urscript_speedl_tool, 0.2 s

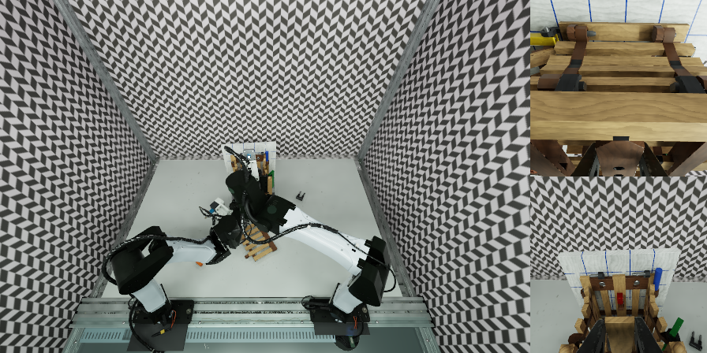R -55 521 465, -7 22 97, 100 2 6, 22. L -84 680 469, 18 -1 98, -2 -100 -1, 28. Camera 887, -1 77 63, 100 1 0

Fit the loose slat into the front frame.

speedl(in_tool([-0.016, 0.008, 0.001, -0.03, 0.05, 0.02]), a=5) # right
rq_move(201) # right
speedl(in_tool([0.000, 0.000, 0.000, 0.00, 0.00, 0.00]), a=5) # left
rq_move(183) # left
